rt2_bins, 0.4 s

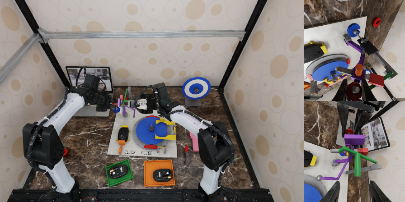R 415 22 215, 46 76 -46, 73 -3 68, 50. L 426 159 185, 38 -44 -81, 89 -5 45, 24. Camera -135 -54 879, 65 0 -76, -1 -100 0

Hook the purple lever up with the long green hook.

0 106 76 109 129 173 60 92 124 129 127 128 125 128 131
